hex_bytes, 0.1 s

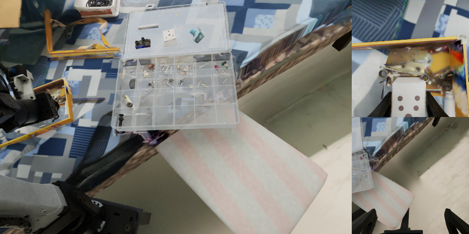R 307 234 165, 9 88 46, 98 1 -21, 93. L -421 542 281, -15 86 49, 95 -1 30, 47. Camera 559, -9 91 40, 99 10 0

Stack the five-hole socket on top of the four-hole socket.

8008008008008008000007F87FC8018008008008AB
